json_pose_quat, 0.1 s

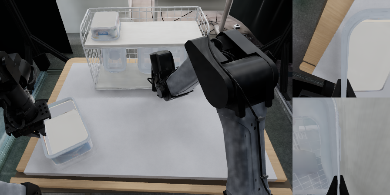R 516 -63 38, 86 6 -50, -50 -2 -87, 5. L 216 283 69, -1 -1 -100, 52 -85 0, 8. Camera -67 -29 556, 66 2 -75, 2 -100 -1
{"right": {"position": [0.516, -0.063, 0.038], "rotation": [0.368, -0.631, 0.594, -0.337], "gripper": 0.005}, "left": {"position": [0.216, 0.283, 0.069], "rotation": [0.002, 0.963, 0.271, -0.006], "gripper": 0.008}}

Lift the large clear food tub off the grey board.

{"right": {"position": [0.536, -0.066, 0.036], "rotation": [0.384, -0.614, 0.585, -0.365], "gripper": 0.000}, "left": {"position": [0.217, 0.284, 0.077], "rotation": [0.001, 0.961, 0.277, 0.004], "gripper": 0.000}}
